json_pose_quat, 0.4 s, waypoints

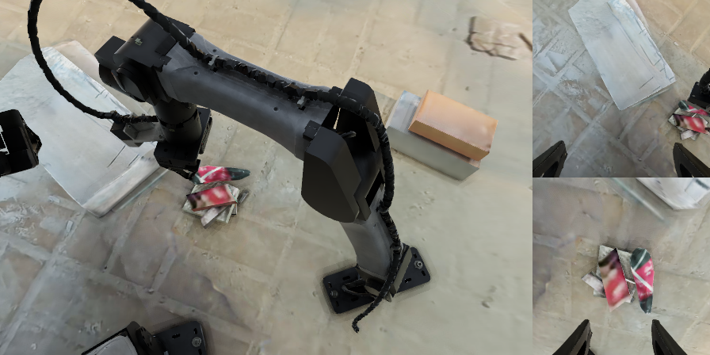R 282 50 146, -9 4 -99, 88 -45 -10, 54. L 275 265 318, 51 1 -86, 2 -100 0, 93. Camera -2 15 697, 36 -13 -92, -31 -95 2
{"right": {"position": [0.282, 0.050, 0.146], "rotation": [0.043, -0.852, -0.521, 0.028], "gripper": 0.054}, "left": {"position": [0.275, 0.265, 0.318], "rotation": [0.003, -0.964, -0.007, -0.264], "gripper": 0.093}}

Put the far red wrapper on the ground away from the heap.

{"right": {"position": [0.273, 0.083, 0.103], "rotation": [0.010, -0.793, -0.604, 0.073], "gripper": 0.053}}
